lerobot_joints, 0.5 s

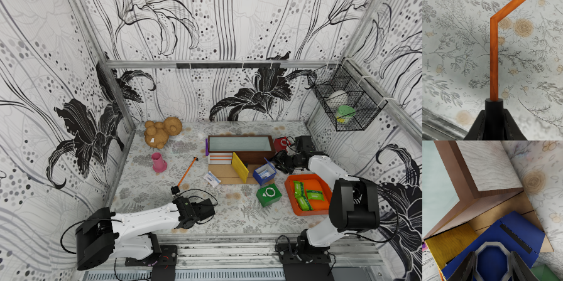R joints -2 90 58 -30 -27 41, 367 -245 114, 44 44 -78, -44 -66 -61, 42. L joints -65 70 39 -59 -28 -89, 147 189 79, 44 22 -87, 41 -91 -2, 17. Camera -146 69 908, 64 -1 -77, -2 -100 0
{"right_j1.pos": -2.3, "right_j2.pos": 90.2, "right_j3.pos": 57.9, "right_j4.pos": -29.7, "right_j5.pos": -27.1, "right_j6.pos": 40.9, "right_grip.pos": 47, "left_j1.pos": -65.2, "left_j2.pos": 69.6, "left_j3.pos": 38.7, "left_j4.pos": -59.5, "left_j5.pos": -28.1, "left_j6.pos": -88.6, "left_grip.pos": 19}

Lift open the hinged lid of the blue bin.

{"right_j1.pos": -10.7, "right_j2.pos": 100.8, "right_j3.pos": 67.5, "right_j4.pos": -42.3, "right_j5.pos": -44.6, "right_j6.pos": 37.7, "right_grip.pos": 42, "left_j1.pos": -65.2, "left_j2.pos": 69.6, "left_j3.pos": 38.7, "left_j4.pos": -59.5, "left_j5.pos": -28.1, "left_j6.pos": -88.6, "left_grip.pos": 0}
